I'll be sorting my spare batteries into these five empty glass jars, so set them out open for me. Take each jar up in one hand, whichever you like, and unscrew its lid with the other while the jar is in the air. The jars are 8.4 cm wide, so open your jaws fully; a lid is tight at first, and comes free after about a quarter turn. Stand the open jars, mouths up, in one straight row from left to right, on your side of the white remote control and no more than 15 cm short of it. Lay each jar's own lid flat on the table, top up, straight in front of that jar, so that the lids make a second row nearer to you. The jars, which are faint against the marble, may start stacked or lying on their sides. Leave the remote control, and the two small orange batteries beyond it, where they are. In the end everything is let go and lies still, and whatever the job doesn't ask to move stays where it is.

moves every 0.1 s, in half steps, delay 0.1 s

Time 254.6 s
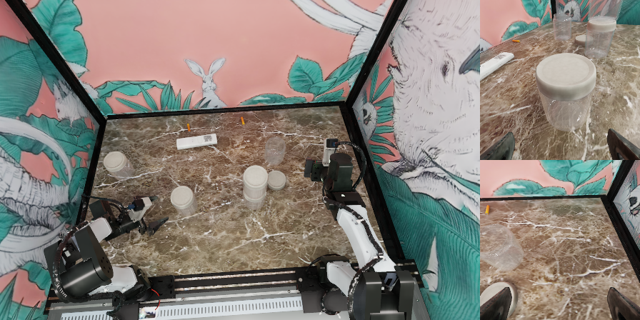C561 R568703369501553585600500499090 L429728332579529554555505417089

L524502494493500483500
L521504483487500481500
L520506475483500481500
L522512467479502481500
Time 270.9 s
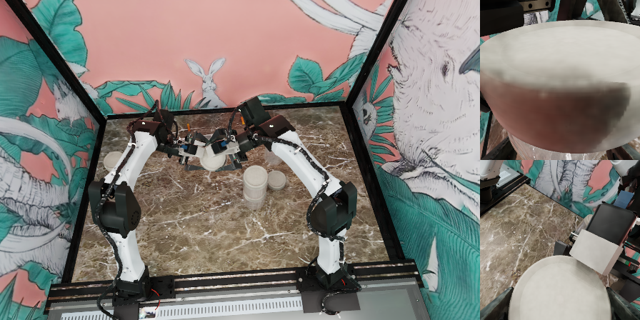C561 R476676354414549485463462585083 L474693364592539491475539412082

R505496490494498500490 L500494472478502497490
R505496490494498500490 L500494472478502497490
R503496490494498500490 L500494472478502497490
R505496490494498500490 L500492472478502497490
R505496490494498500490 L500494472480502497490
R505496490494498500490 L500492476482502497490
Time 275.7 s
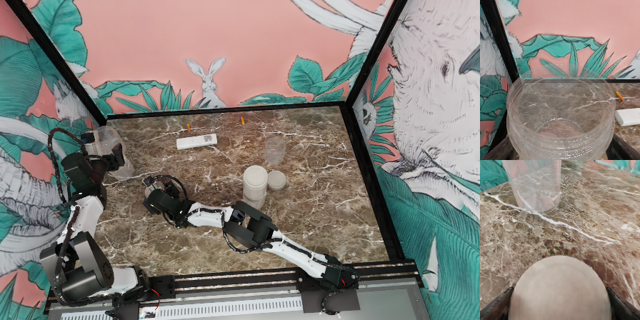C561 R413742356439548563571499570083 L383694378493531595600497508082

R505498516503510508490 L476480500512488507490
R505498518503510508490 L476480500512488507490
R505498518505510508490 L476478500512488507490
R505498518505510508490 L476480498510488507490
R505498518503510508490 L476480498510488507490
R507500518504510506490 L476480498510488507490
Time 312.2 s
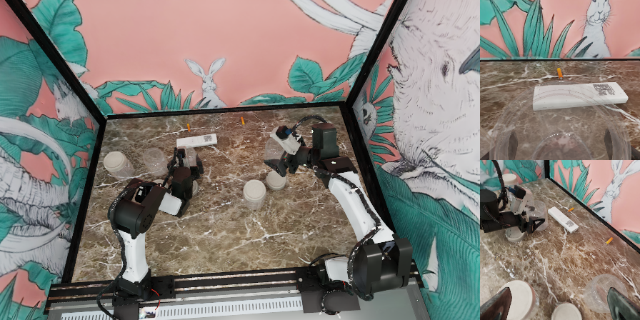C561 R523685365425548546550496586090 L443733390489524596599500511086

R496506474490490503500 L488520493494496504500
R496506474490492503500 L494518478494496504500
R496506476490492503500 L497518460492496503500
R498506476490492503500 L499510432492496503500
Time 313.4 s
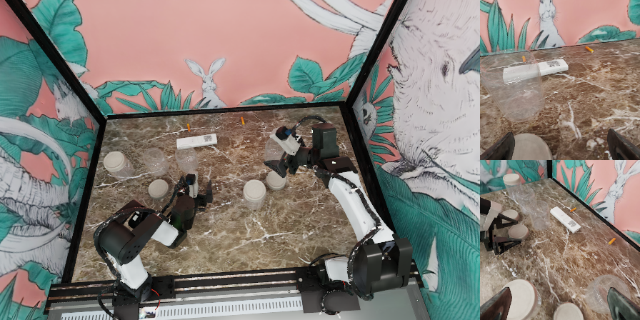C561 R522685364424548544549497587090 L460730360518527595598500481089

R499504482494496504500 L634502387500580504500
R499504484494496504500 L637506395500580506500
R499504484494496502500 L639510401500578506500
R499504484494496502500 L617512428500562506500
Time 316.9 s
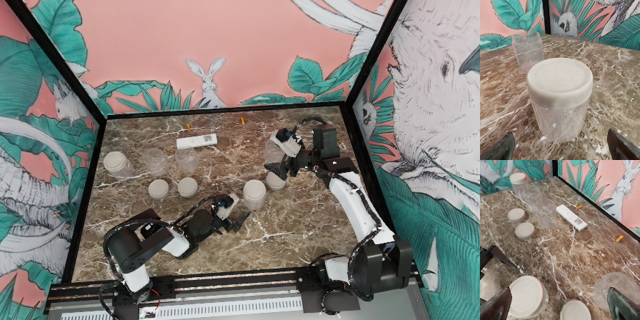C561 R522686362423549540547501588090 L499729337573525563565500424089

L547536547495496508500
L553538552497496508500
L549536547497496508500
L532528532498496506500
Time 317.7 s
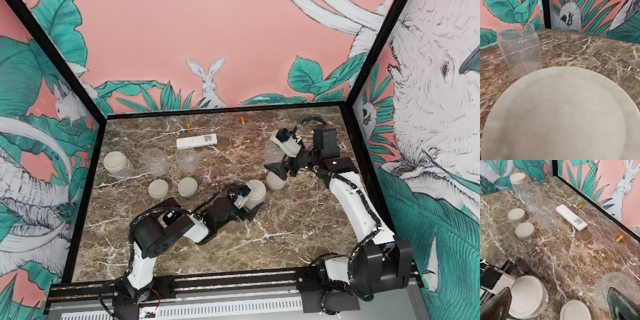C561 R522686362423549540547501588090 L511735348572528563566501425089

L502492498502500496475
L500492498502500496482
L500492498502500496482
L502450506509502489482
L503410512515504483490
R489506487506500498500 L487386517519506485490
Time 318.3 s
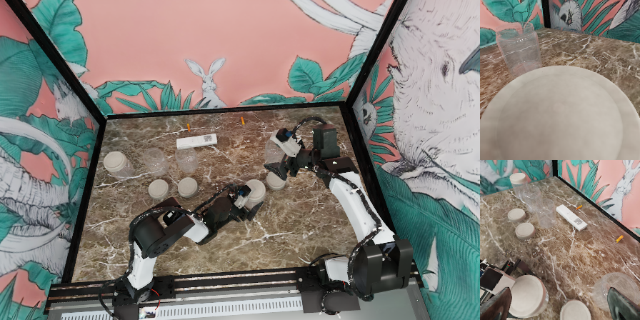C561 R522686362423549540547501588090 L512735348572529563565501424084

R478512472512502499500 L471364518521510487490
R450510444528496500500 L442346530531512490490
R423506427542492503500 L420348533536516494490
R408494432549492509500 L406362526544520501490
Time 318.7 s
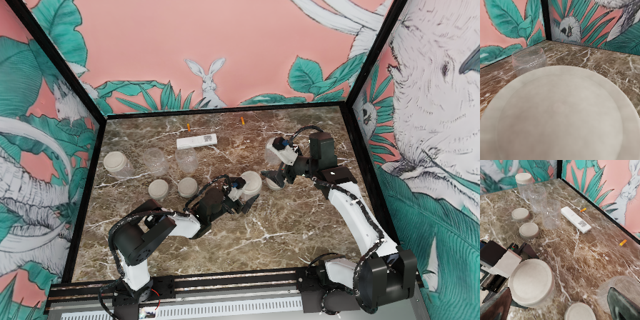C561 R518687354421546541543494590090 L506721352575523562563505423084

R405486449551496515500 L403370515548526505490
R415492484541502515500 L416380498548528505490
R425500509531506512500 L429384487548528505490
R448488531521510511500 L457418479536524504490
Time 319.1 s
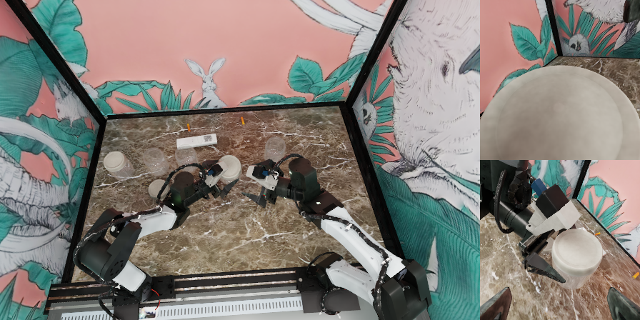C561 R502688341415535539533477592090 L488705360577515562559521422084

R466480536515510509500 L477450478526520504490
R484480529511510509500 L495472478516516503490
R491478521510508507500 L499478482512512501490
R491480515508506507500 L499470486512508497490
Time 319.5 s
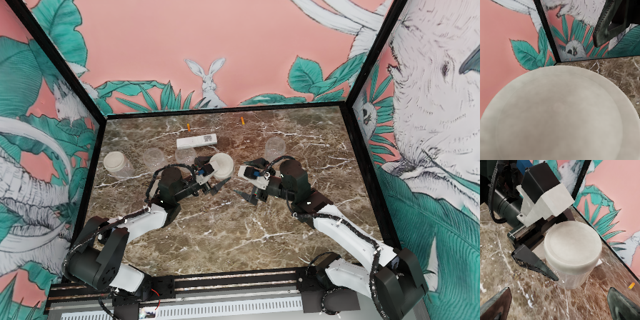C561 R497688344415531542535472590090 L484701359581514557552529419084

R491484513506506506500 L497466490512504495490
R493486512504506504500 L497462492513502493490
R493490512504506504500 L496462494513502493490
R493490512504506504500 L496462494513502493490
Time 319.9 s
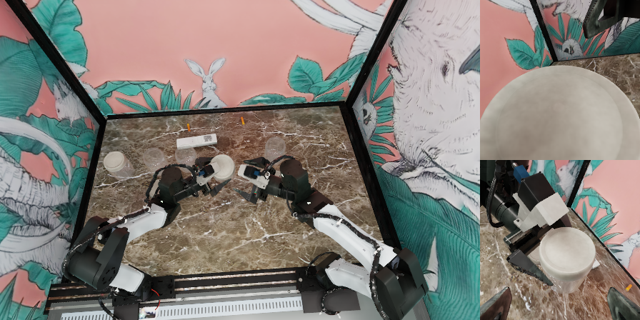C561 R497687344415529543535472589090 L485701358582515555550529418084

R493492512504504504500 L496462494513502493490
R493492510504504504500 L496462494513502493490
R493492510504504504500 L496462494513502493490
R493492510504504504500 L496464494513502493490
R493492510504504504500 L496466494512500495490
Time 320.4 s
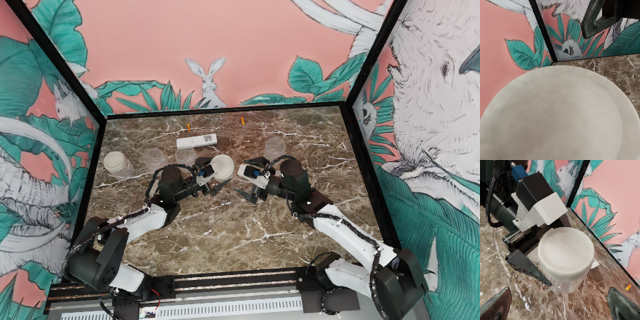C561 R497686344415529543536471589090 L484701358582514555550529418084

R493492510504504504500 L498474496510500495490
R493494510502504504500 L498482498508500497490
R495498508 L500486500506500496490
R498498506 L500488500
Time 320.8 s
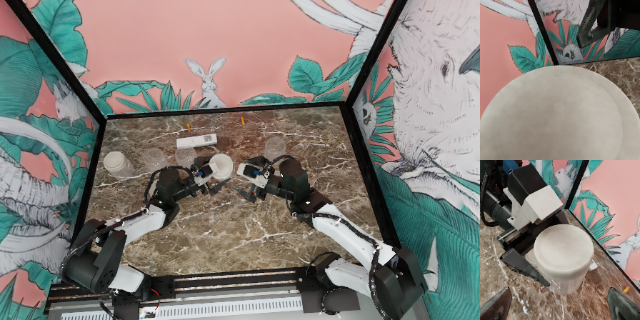C561 R496686345415528544537471588090 L484698357583511555550531419084

L500488500
L500488500
L500490500
L498490500
L498490500
L500490500
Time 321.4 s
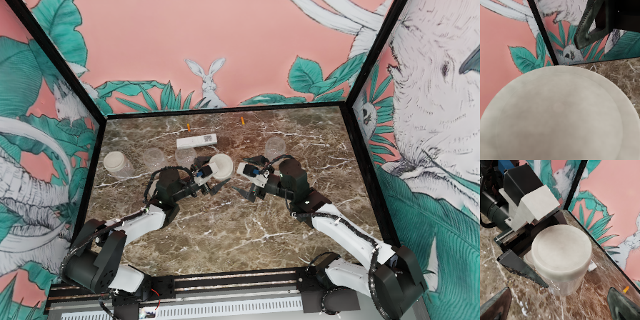C561 R496685346415527545537471588090 L484698357583511555550531419084

L500490500
L498490500
L500490500
R492498503 L500494500502500498490
R483496507 L500498500500500500490
R465494514
R452490521502500498500
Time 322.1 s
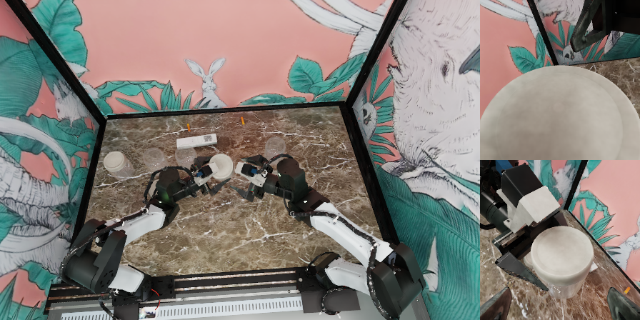C561 R494686346415527545537471588090 L484698357583511555550531419084

R448490525
R450492527
R460500525
R466506524504504500500
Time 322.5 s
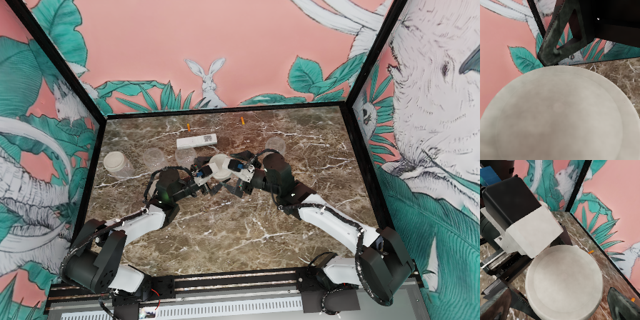C561 R485685350415528544536471589090 L484698357583511555550531419084

R479506519
R485504513
R493496508
R498492506
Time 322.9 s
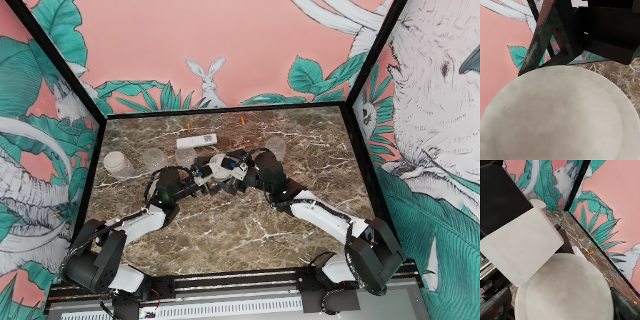C561 R481687352415529545537470588090 L484698357583511555550531419084

R500490504
R500492504
R500496502
hold
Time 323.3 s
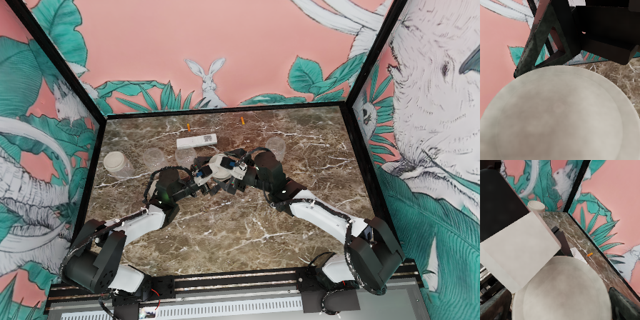C561 R481686352415528545537469588090 L484698357583511555550531419084

hold
hold
R500500500500500500475
R500500500500500500475
R500500498500500500483
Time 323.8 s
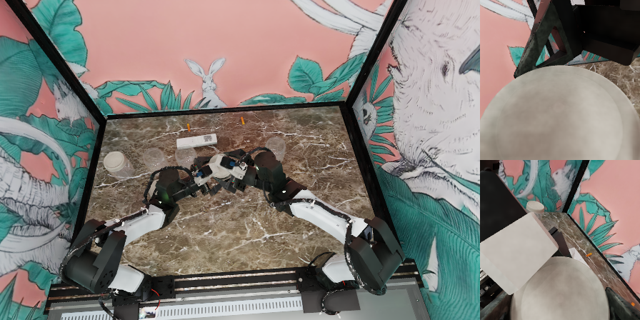C561 R481686353416528546537469587082 L484698357583511555550531419084

R500500498500500500484
R502508496498490496484 L504496506502506502490
R505514492495480492490 L505492514502512504490
R505514490495470488490 L505494512501522508490
R503516482495460486490 L508500507499532510490
R504526472493452482490 L508512495497542514490
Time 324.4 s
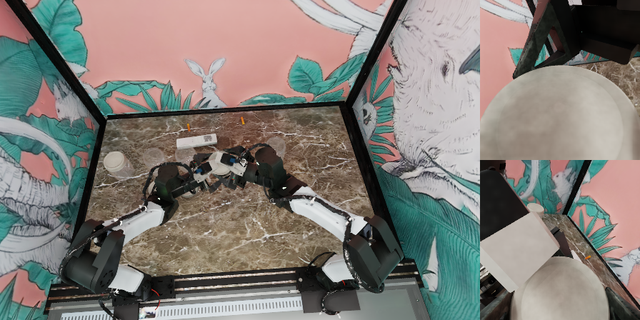C561 R481684355414527543534468588082 L484695359584511553547533418084

R504534464492446477490 L511522487493550516490
R505536460492440477490 L509526481491556517490
R507536458490438477490 L510528477489560517490
R507536456490440477490 L510530475487558517490
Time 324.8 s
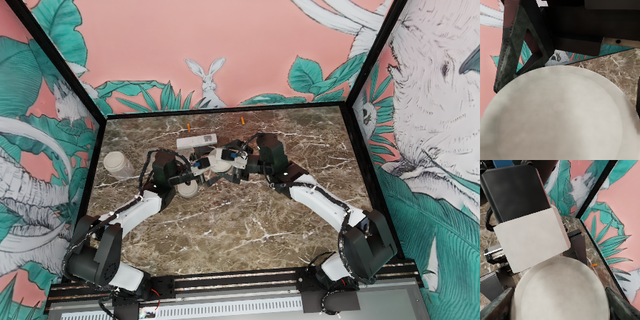C561 R481682356409532527515464592082 L484694360591517537529537412084

R509534455488442477490 L508530470485558517490
R509534453487444479490 L508530464483556515490
R511534455485448481490 L507532460479554513490
R511536451483452483490 L505536458477548510490
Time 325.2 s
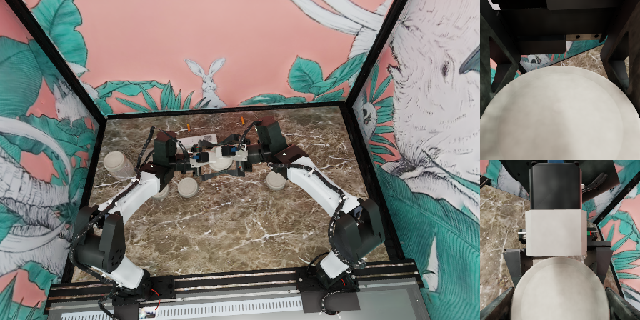C561 R481682357408539509492461592082 L484693361595526517506540408084

R513534449483456485490 L503536456475544508490
R514528447481462487490 L503536456474538506490
R514520447481466489490 L503532458474534504490
R511512449477470490490 L501532460472528502490
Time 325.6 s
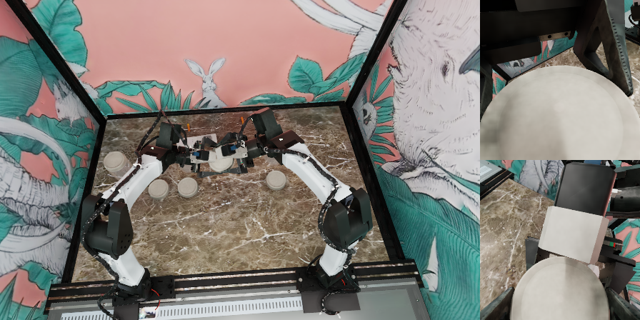C561 R481683356411546495475462589082 L484695361594533502488540409084

R511506449472472494490 L500532464472524500490
R511502451468476496490 L500532466470520498490
R511502455466480496490 L502528466470518496490
R511504457484484497490 L502524468470514494490
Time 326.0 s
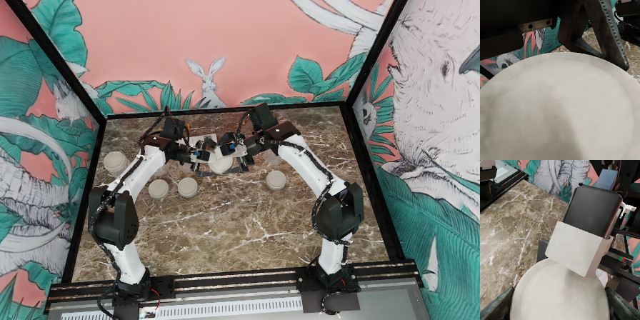C561 R481682355414549486466466588082 L484697361593537494479539410084

R509508459500488498490 L502520470472510492490
R511510461508492499490 L504516470472508492490
R510506465514494499490 L504514472470508492490
R508502474508496497490 L504514474476506494490
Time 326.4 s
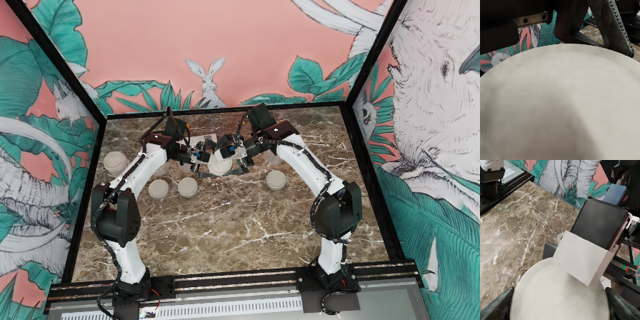C561 R481683353414549483463464585082 L483699360592538492476538411084

R505502486502498496490 L502516476480504497490
R507502488 L502516476480504497490
R507500486494498498490 L502516476480504497490
R507500484494498498490 L500516474478504497490
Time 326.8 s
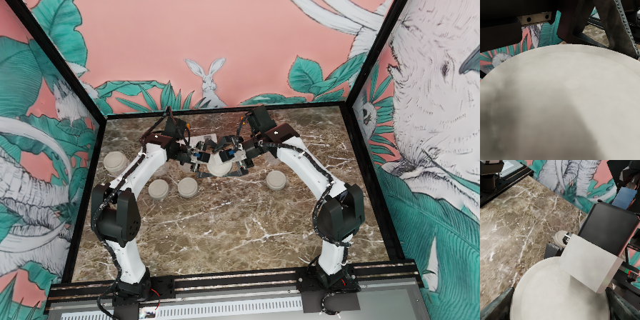C561 R480683352415550486462460584082 L484699361592538492476540412084

R507502484494498498490 L500518472476504498490
R507502482492498497490 L500518472476504498490
R507502482492498497490 L500518472476504498490
R507502480492496497490 L500518472476504498490
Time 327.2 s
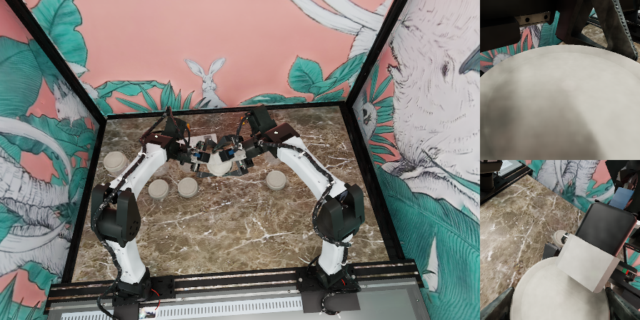C561 R480683353415550487463459583082 L484698361592538492476541412084

R507502480490496497490 L500518472476504498490
R507502480490496497490 L500518472476504498490
R507504480490496497490 L500518472476504498490
R509506479490496497490 L500516474478504499490
R509506479490496497490 L501514480480502497490
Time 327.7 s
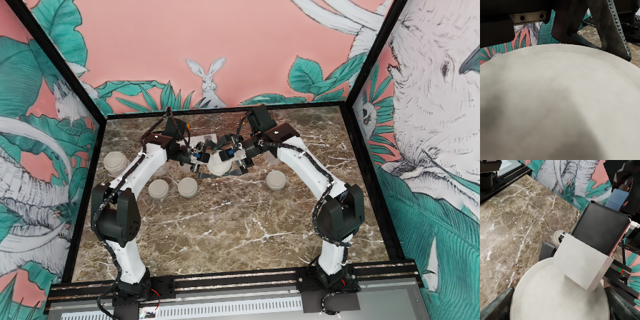C561 R480683353415550487463458583082 L483699360592538491475538411084

R507506478490496497490 L503512484484502497490
R507506478490496497490 L503512484484502497490
R507504480490496497490 L503510486484502497490
R507504480490496497490 L503510486484502497490
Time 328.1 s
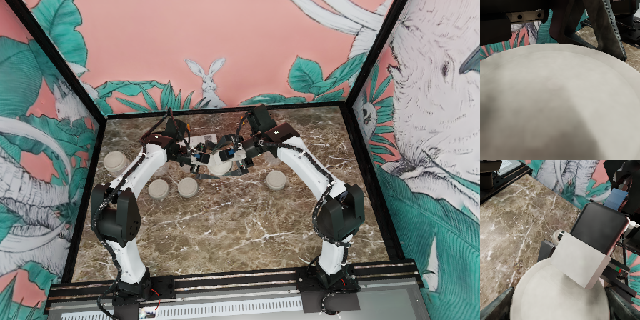C561 R480683353415551487463459583082 L483699359592538490475537411084

R507504480490496497490 L503510486484502497490
R507504480490496497490 L503510486484502497490
R507504480490496497490 L503510486484502497490
R507504480490496497490 L503508486486502497490
R505504482492496499490 L503508490488502497490
R503502486494498500490 L502504494492502497490
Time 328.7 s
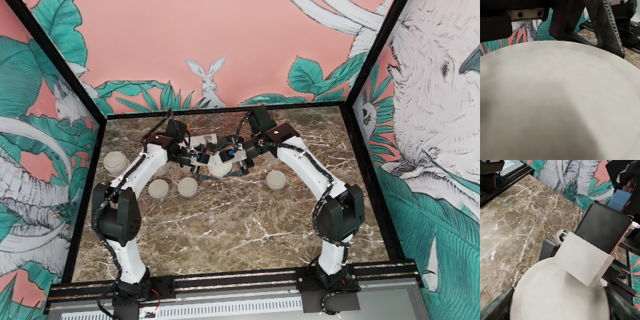C561 R481684352416552486462461584082 L483700358592537488475534409084

R503500488 L502500496
R503498488
R503500490
R503500490
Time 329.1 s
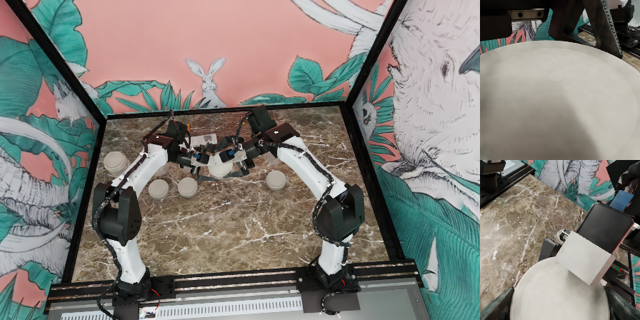C561 R481684352416552486462461584082 L483701357592536487475532409084

R501498490
R513488493498498504490
R522476497500496506490
R548470505500500506490
R567462511499504508490
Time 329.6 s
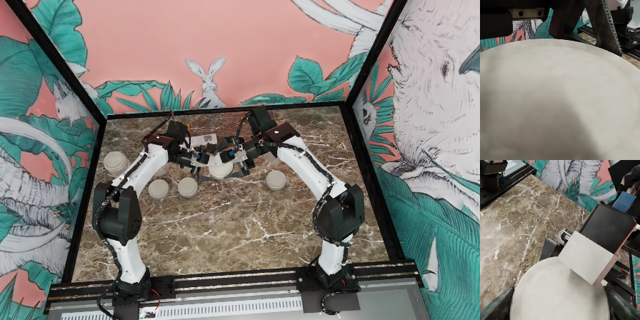C561 R482683352416552485461462584082 L484701357593535486474531408084

R589476524495520512490 L492500505498500500490
R600488529489536515490 L485500507494500500490
R602510531487556515490 L461492513494498498490
R595524543487572515490 L441482518496498494490
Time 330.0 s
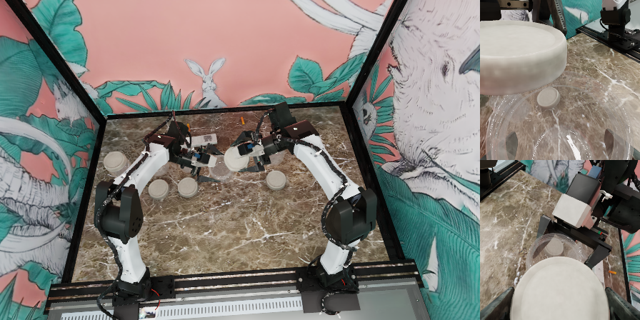C561 R496683357413550495474463589082 L483702357592536484474528408084

R581538548487580519490 L428464521501490490490
R572550559489588521490 L431452519503484488490
R554562558488592523490 L457444513503476492490
R540568557490596523490 L477432512504468494490
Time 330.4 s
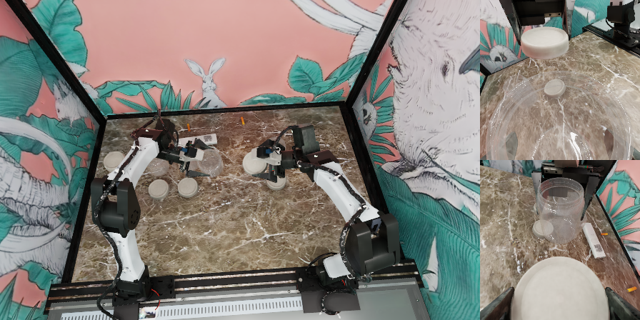C561 R509694358414547522511474596082 L473701363594534491481527406084

R534572556492600526490 L495412514506458494490
R532574558494604526490 L504396528511450493490
R538576559494608526490 L507380551511436491490
R546574563496612526490 L503372570511422491490
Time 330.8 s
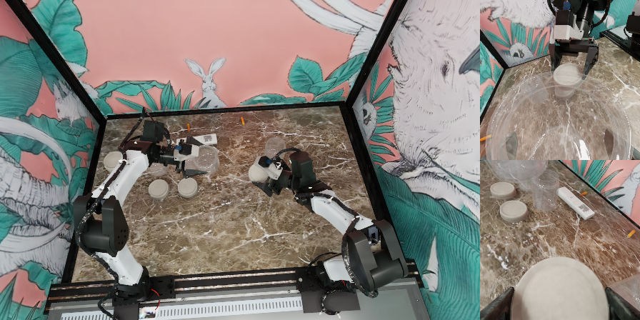C561 R514715360429549551551487585082 L472692361595531506498525403084

R546556565502606526490 L499378598509406485490
R546540563506598526490 L492378620509392481490
R540508555510578523490 L487432633508384476490
R535490546513562521490 L481482639506376474490
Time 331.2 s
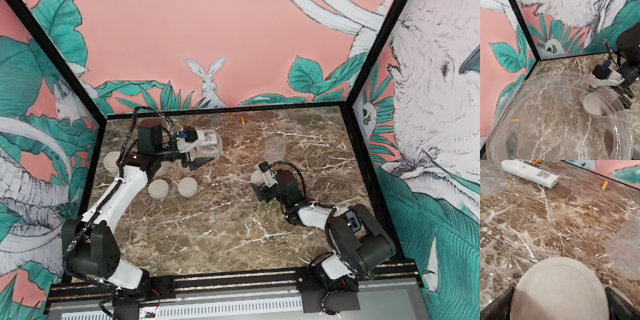C561 R516731364454553571582495557082 L476681370588529537532521408084

R530478532513542517490 L468528618508372472490
R522478524513528513490 L457544601514370471490
R517480517511518511490 L446550589520368471490
R513482513511514509490 L438544582526366470490
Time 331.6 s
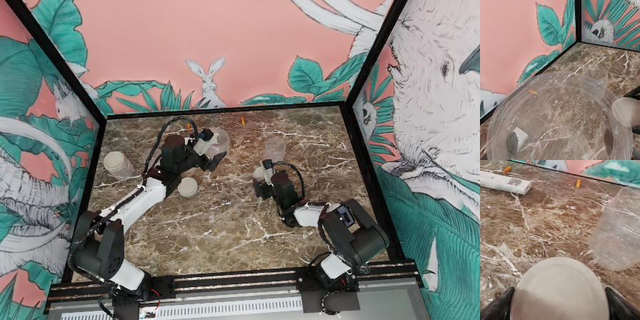C561 R519731367465550579591498541082 L479699379562535570571512430084

R511486509510510507490 L434520582534364466490
R511488509510510505490 L434502580541362463490
R510490507508508505490 L429510565538366467490
R510490507508508505490 L426520555536372472490
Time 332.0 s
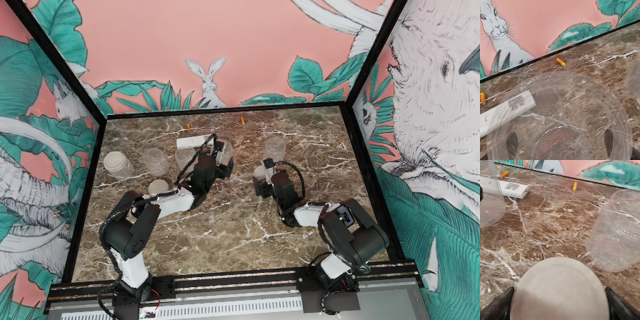C561 R519730368466549581592499540082 L480723385522539589595512472084

R510490507508508505490 L427504543536396474490
R510490507508508505490 L430496533536418476490
R510490507508508505490 L436466524535440480490
R510490507508508505490 L447462514527456486490
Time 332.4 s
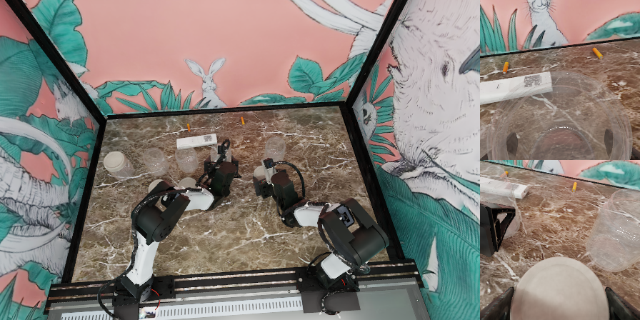C561 R519730368466549581592499539082 L477734389490535593599508507084

R510490507508508503490 L453460509523464492490
R508492505508506503490 L457460507520468495490
R506492502506504502490 L459460507520472497490
R504494502 L459460509518472497490
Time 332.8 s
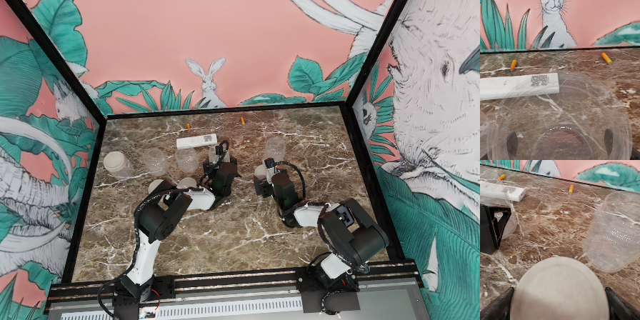C561 R520730369468547582593499537082 L476734390486533593599505513084

R502494502 L461460509518472497490
R502494502 L461460507518474497490
R504496502 L463460508518474497490
R504496502 L461460507518474497490
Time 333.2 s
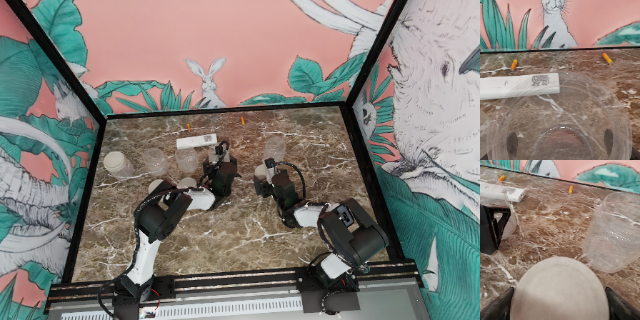C561 R520730369468546582593499537082 L475734390486533593599505514084

R502496502 L463460508518474497490
R502496500 L463460508518474497490
R504496500 L461460507518474497490
R504496500 L461460509518474497490
R504496500 L461460509518474497490
R502496502 L463460508518474497490
R502496502 L463460508518474497490
R502496502 L463460508518474497490
R502496500 L463460508518474497490
L463460508518474497490
L465462508518476497490
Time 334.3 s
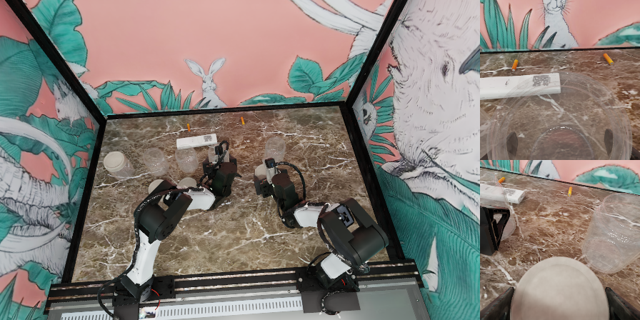C561 R520729369468546583593499537082 L475734390484533593599505515084

L471462508518478497490
L476466506516482497490
L480472507512484497490
L482474505512486499490
